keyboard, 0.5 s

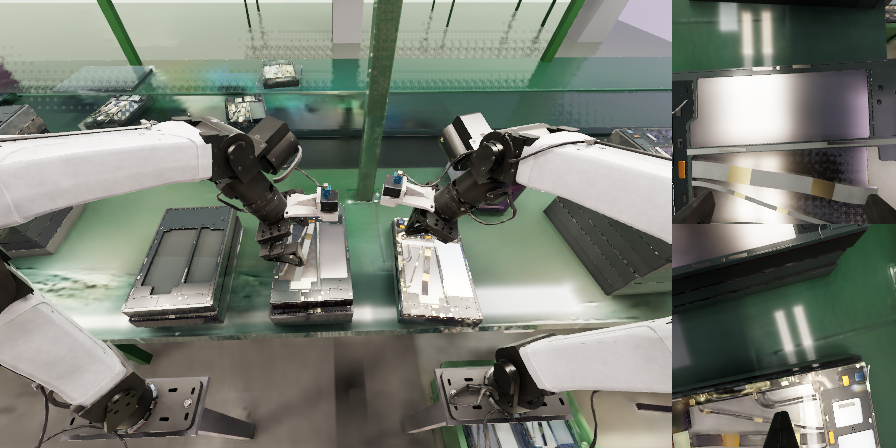R 151 426 341, -42 89 16, 23 -7 97, 0. L -65 434 319, 42 91 -1, -2 0 -100, 94. Camera 557, 0 77 64, 100 -1 0

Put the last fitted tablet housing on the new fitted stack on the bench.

R> d64 s6 e1 j1 L> d68 e2 l1
